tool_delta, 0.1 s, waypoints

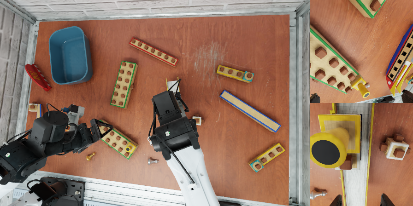R -16 582 -36, 0 100 -2, 100 0 8, 46. L -282 567 -47, 47 87 13, 78 -48 41, 93. Camera 696, -16 98 10, 99 17 0

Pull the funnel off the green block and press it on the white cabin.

R495501497501502500501 L501470514525493460500
